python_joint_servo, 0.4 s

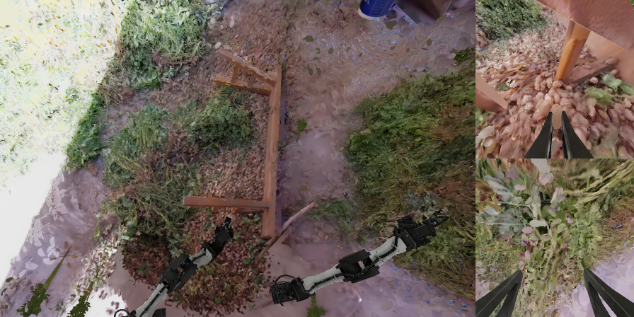R joints -76 133 121 -27 0 0, 156 -981 301, 19 -75 -63, -97 -24 0, 90. L joints -56 152 88 33 -22 -10, 398 -111 66, 76 -45 -47, -52 -85 -3, 13. Camera 70 -101 1520, 44 -8 -89, -18 -98 0
right.servo_j([-1.330, 2.317, 2.106, -0.468, -0.003, 0.000])
right.gripper.move(0.090)
left.servo_j([-0.969, 2.656, 1.544, 0.580, -0.386, -0.183])
left.gripper.move(0.013)

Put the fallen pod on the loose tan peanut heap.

left.servo_j([-0.952, 2.730, 1.600, 0.638, -0.404, -0.195])
left.gripper.move(0.009)
